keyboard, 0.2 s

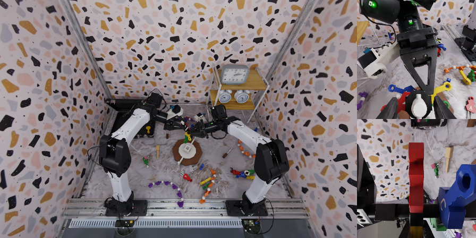R 78 670 453, -92 38 -10, 38 93 -1, 11. L 33 620 476, 92 38 -10, -12 5 -99, 44. Camera 879, 2 77 64, 100 -2 0

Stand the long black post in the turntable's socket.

R> x11 L> d2 s1
